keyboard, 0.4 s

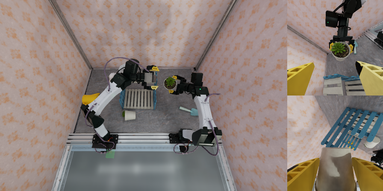R 196 684 481, -70 48 53, -22 56 -80, 75. L 79 582 455, 94 30 14, -5 56 -83, 92. Camera 985, 0 87 50, 100 1 0

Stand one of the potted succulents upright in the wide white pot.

R> a7 r7 s7 k1 j2 x11 L> d7 f4 i1 e2 l1
